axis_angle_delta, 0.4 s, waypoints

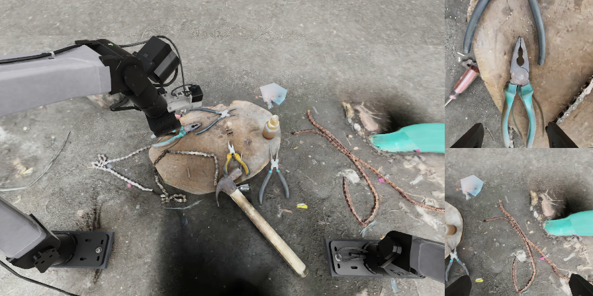R 278 -409 573, 51 1 -86, 1 -100 -1, 92. L 325 140 319, 12 -14 -98, -90 -43 -5, 63. Camera 37 -12 808, 40 1 -92, 3 -100 0

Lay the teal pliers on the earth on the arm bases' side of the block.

left position: -0.1 0.1 -5.6; rotation: 0.52 0.81 0.27 7.6; gripper: 6.2
